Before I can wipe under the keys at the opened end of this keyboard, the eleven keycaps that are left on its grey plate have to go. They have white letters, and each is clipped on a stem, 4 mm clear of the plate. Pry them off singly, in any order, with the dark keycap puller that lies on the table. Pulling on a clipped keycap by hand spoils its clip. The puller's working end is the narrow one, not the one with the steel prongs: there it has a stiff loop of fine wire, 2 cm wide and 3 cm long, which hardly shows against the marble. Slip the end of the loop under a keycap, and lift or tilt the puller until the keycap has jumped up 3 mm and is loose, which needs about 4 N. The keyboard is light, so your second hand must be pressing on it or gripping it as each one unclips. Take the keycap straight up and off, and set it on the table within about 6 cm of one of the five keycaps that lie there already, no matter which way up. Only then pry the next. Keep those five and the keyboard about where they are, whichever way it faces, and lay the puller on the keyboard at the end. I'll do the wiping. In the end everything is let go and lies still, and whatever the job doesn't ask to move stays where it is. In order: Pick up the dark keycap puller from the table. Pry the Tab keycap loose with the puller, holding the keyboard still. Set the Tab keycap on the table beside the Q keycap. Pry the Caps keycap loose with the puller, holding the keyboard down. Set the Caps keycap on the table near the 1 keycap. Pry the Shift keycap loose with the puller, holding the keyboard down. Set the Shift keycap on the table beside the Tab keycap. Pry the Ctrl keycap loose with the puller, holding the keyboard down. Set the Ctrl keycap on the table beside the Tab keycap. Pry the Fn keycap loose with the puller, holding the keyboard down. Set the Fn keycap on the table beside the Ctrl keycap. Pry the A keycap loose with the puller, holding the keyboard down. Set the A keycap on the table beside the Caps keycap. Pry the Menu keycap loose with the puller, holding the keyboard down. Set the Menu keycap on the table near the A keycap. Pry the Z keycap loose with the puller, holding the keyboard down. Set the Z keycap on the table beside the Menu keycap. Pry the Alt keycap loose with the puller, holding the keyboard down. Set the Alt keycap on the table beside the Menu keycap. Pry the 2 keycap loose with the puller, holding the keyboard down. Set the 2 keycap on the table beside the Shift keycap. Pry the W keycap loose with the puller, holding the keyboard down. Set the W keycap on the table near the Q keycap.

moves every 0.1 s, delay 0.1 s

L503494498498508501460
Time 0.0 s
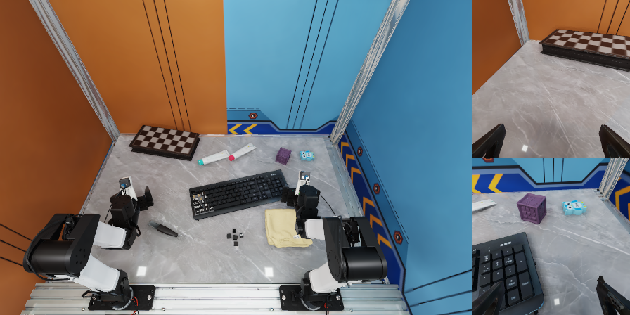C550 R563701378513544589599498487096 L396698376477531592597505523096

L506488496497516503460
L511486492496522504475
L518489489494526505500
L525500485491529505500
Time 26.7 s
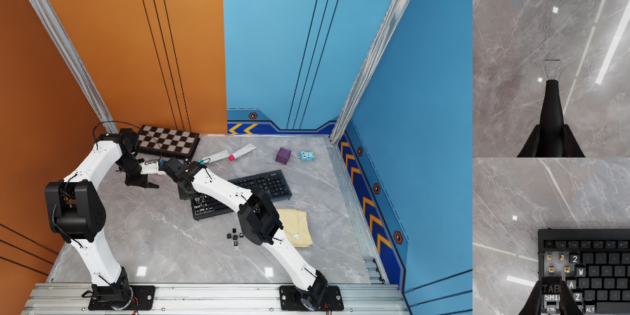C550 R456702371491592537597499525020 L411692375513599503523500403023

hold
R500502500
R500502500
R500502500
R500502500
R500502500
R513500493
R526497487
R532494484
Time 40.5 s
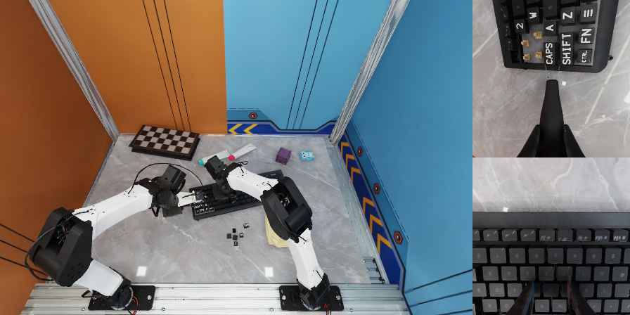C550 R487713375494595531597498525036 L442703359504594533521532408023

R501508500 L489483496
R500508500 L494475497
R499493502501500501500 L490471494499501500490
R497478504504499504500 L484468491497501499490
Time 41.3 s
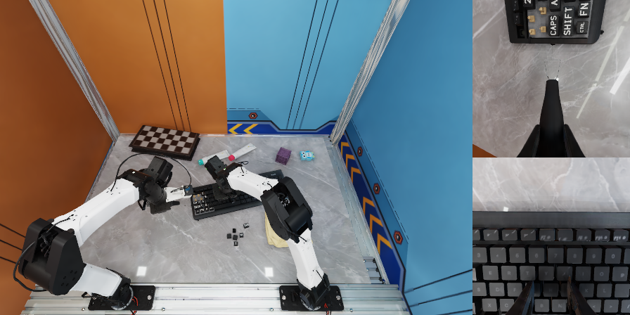C550 R488712375494595530597498526036 L434694355505597524525522406023

R469449497505500504500 L470490468487503496490
R459456493504501503500 L472491468488504495490
R458471487 L475493467488505495490
R465485484499503498500 L479495471490505495490
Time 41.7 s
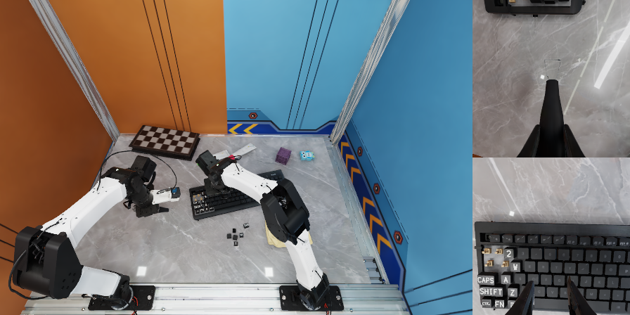C550 R475703375489594533596501528036 L424693347509599510528507404023

R469492483498503497500 L487495478493505497490
R472490486499504498500 L495496485497506498490
R474486489501504499500 L500496490499505499490
R478484491502504499500 L500496493501504499490
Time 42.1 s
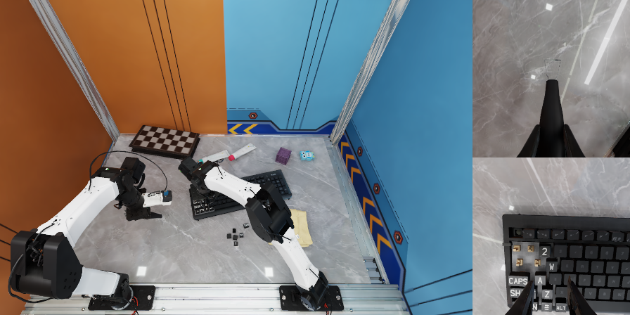C550 R465707370493596529596499528036 L421693343511599503526500403023

R484486493502503500500 L499496495501503499490
R489488496502503500500 L499496495501503499490
R493489497502503500500 L499497495
R492487499503503501500 L499498496
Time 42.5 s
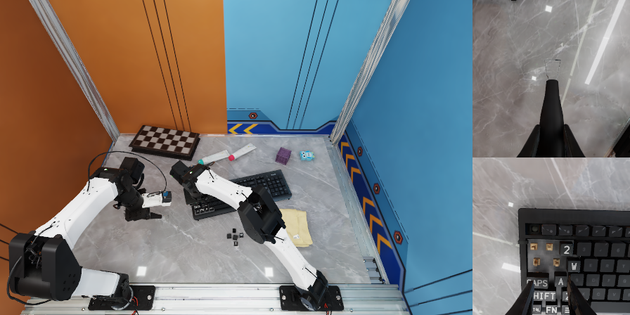C550 R462711368495596527596497527036 L421691343512599504524501403023

R491485499504502501500 L500500497
R489485498504502501500 L499502498
R489488498503501501500 L499502499
R490490497 L500502499
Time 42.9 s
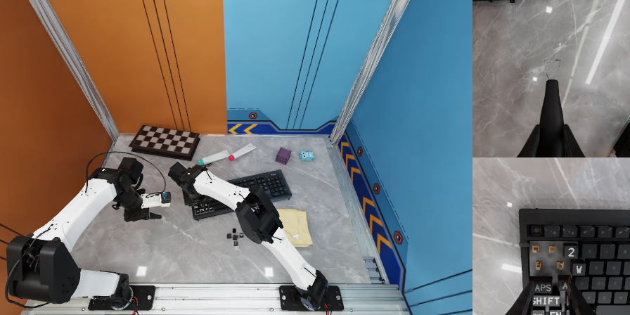C550 R460711368496596528596497526036 L421691342512599504523501403023

R493490497
R494490497
R494490497
R494489497
R494489497
R494490497
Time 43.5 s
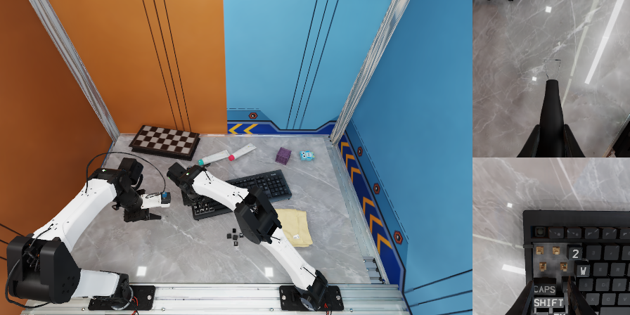C550 R459711368496596528597497526036 L421691342512599503523501403023

R495490497
R497490499
R499488502
R501489505
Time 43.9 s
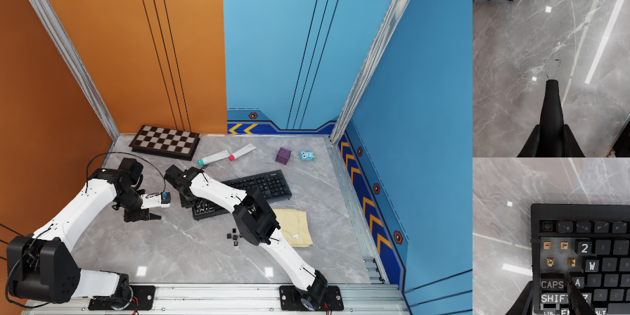C550 R457711366496596528596497526036 L421691342512599503523500403023

R501492504
R501493503
R501493502
R500494502
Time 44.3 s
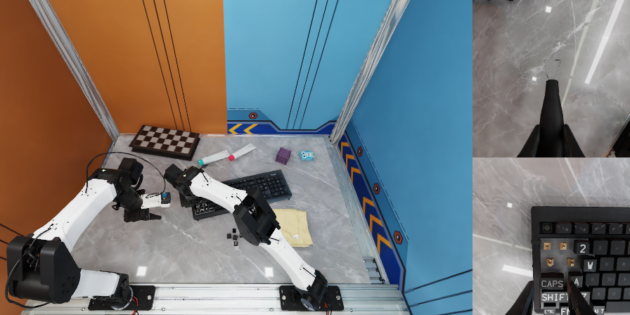C550 R458710366496596528597496526036 L421691342512599503523500403023

R500494501
R499494501
R499494501
R499494501
R499495500
R499495500
R499495500
R500498500
hold
R500503500
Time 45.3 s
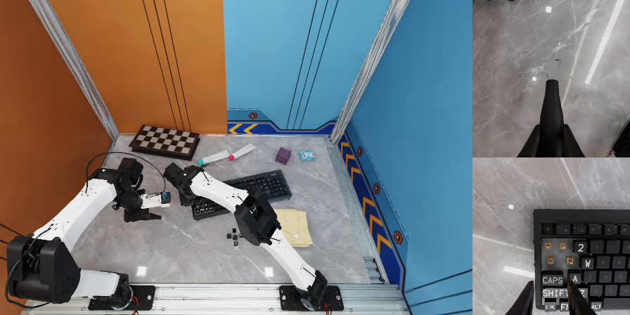C550 R457708367495595529597497526036 L421691342512599504523501403023

R500503500
R500503500
R500502500
R500502500
R500502500
R500502500
R500502500
R501505500
R502508501499501499500
R502509501
R501511500
R501513500
R501515500498500498500
R502515500
R503515500498500498500
R502515500498500498500
R502515499498501498500
R503515499498501498500
R503515499498500497500
R503514500498500498500
R503514499498500498500
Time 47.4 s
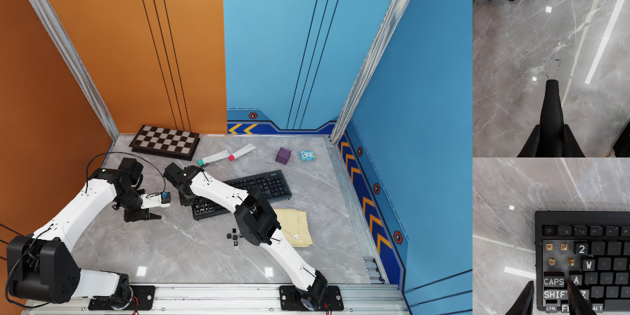C550 R457709367495595529597497526036 L421691342512599504523501403023

R502510499
R502505500
hold
hold
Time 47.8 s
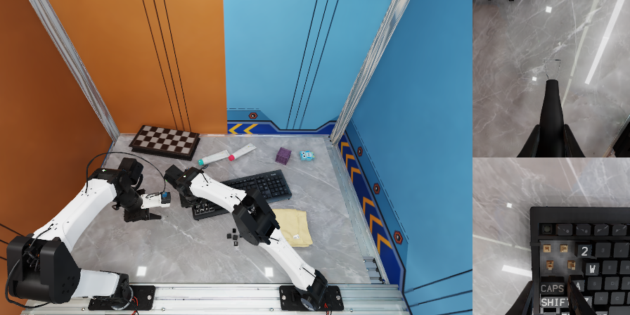C550 R458712367496596528597496526036 L421691342512599504523501403023

hold
hold
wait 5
R499498499500500500495
R499496499500500500495
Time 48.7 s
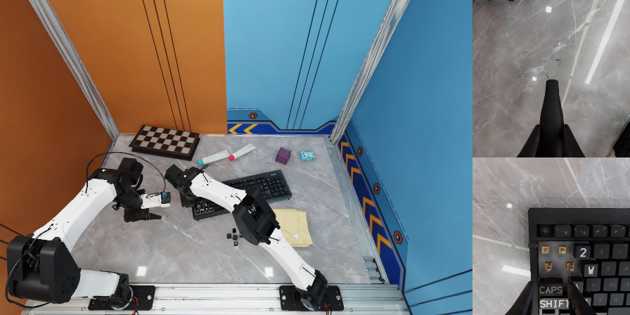C550 R458712367496596528597496525034 L421691342512599504523501403023

R499495499500500500494
R500495499500500500494
R499492499501500501494
R499489500501500501494
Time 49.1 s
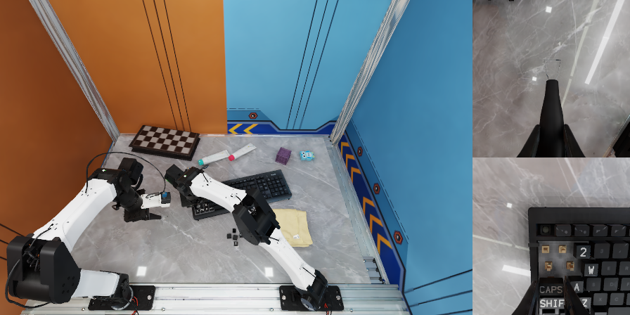C550 R458712367496596528597496525026 L421691342512599504523501403023

R499482499502500502494
R499475500502500503495
R499469500503500504495
R499462499504500505507
